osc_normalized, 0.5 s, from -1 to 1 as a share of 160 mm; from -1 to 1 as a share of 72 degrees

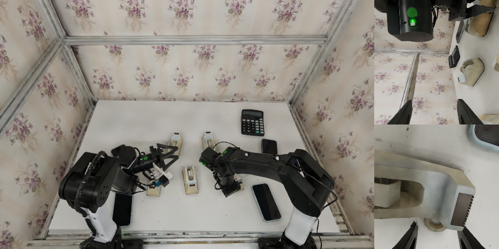R 223 -117 31, 9 -18 -98, -91 -42 0, 51. L 305 91 159, 34 -94 -1, -2 0 -100, 57. Camera -135 59 870, 64 -2 -77, -1 -100 1

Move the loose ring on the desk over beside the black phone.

[0.000, -0.001, -0.030, 0.000, 0.000, 0.000, -0.11, 0.000, 0.000, 0.000, 0.000, 0.000, 0.000, -0.24]
